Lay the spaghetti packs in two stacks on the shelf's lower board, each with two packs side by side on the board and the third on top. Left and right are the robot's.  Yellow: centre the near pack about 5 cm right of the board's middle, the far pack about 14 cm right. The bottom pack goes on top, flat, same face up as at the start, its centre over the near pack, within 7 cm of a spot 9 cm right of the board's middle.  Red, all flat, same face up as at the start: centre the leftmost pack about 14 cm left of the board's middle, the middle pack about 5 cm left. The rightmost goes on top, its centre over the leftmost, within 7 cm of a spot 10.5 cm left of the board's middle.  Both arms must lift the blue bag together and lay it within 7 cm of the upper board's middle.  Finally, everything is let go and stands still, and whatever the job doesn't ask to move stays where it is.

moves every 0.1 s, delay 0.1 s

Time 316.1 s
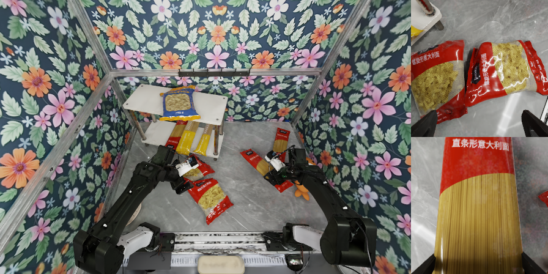C551 R583698349470586540583502556076 L482679335554580524543498410092

R471472450510451508490 L532475502505507489500
R442471471510450510490 L520479504505503491500
R425467489510452512490 L512482504504502492500
R411463508510455513490 L508484503504501494500
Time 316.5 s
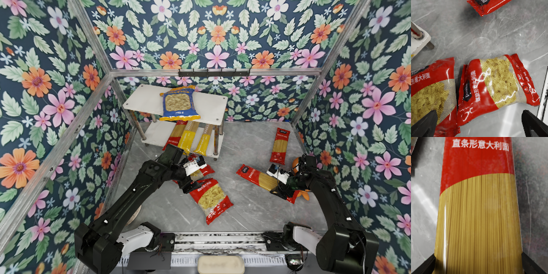C551 R579697334457587524554503584076 L490676335560577522537498407092

R408463518508460514490 L507485503504501494500
R409463522507465514490 L506486503504501494500
R409463524506467515490 L506486503504501494500
R411463522504469515490 L505487502504501495500
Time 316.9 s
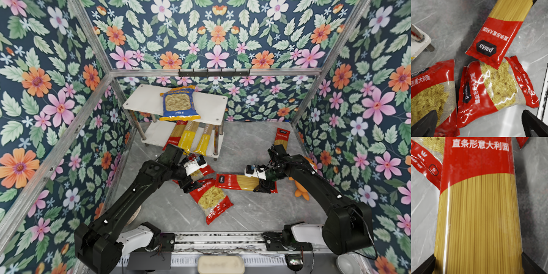C551 R553694337450587502511504599076 L491675335561576522537497407092

R413463519503469515490 L503489502503501496500
R424464513501472515490 L501492501502500498500
R434465505499475514490 L500495500
R452467497498480513490
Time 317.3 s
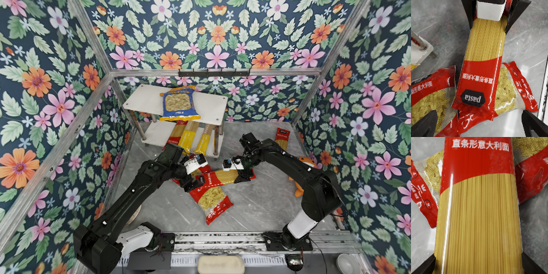C551 R529692346450586489482501598076 L492672335564573523536498407092

R463468492497484513490
R476469488496489513490
R483470487496492513490
R486470487496495513490
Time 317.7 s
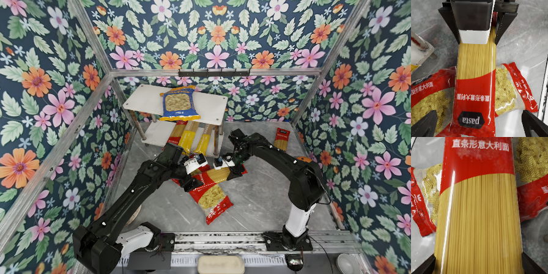C551 R521691348451586483470501595076 L492672335564573524536499407092

R486470488496495513490
R486470489496496513490
R486470489497496513490
R486473490497497513490
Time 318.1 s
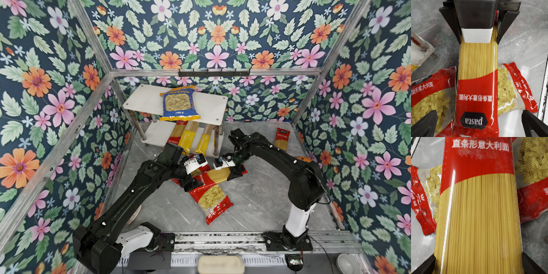C551 R521690348451585482468502595076 L492672335564573524536499407092

R488478490497497511490
R490481490497498509490
R492483493498498508490
R494487494499499506490
